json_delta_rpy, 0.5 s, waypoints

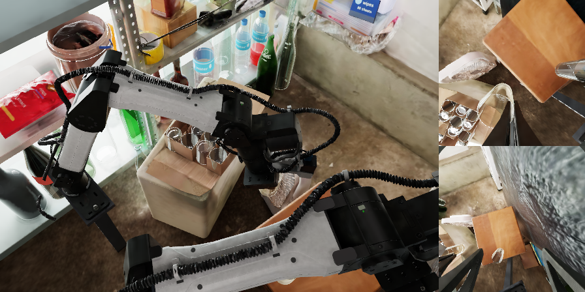R 286 -391 410, 50 -22 -83, -42 -91 -1, 94. L 317 -135 239, 21 -30 -93, -78 -62 2, 6. Camera -32 -327 960, 39 40 -83, 72 -69 0

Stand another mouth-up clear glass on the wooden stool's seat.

{"right": {"position": {"x": 0.2, "y": 0.0, "z": 0.0}, "rotation": {"roll": 0.0, "pitch": -0.1, "yaw": 0.1}}, "left": {"position": {"x": -31.8, "y": -82.5, "z": 3.9}, "rotation": {"roll": 0.8, "pitch": -1.1, "yaw": -3.4}, "grip": 0.00}}
